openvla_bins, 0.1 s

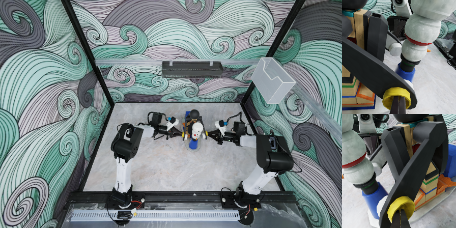R 243 128 898, -92 -10 38, 37 -54 76, 0. L 62 129 895, 97 21 10, -4 58 -81, 0. Camera 869, 0 -66 -75

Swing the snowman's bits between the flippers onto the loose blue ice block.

128 125 122 133 128 128 0 128 126 122 131 129 127 0
